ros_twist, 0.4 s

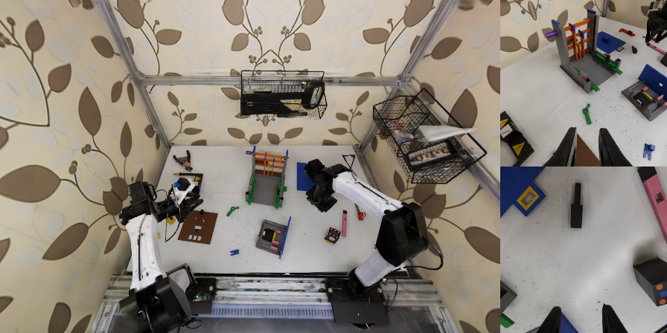R 291 -202 114, 10 -10 -99, -77 -64 -1, 34. L 246 265 242, 57 -70 -43, -78 -63 0, 22. Camera -127 70 889, 63 1 -78, 1 -100 -1

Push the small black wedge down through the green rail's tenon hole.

right_twist: {linear: {x: 0.054, y: -0.056, z: -0.049}, angular: {x: -0.01, y: -0.01, z: 0.00}}
right_gripper: {position: 0.035}
left_twist: {linear: {x: 0.000, y: 0.000, z: 0.000}, angular: {x: 0.00, y: 0.00, z: 0.00}}
left_gripper: {position: 0.022}
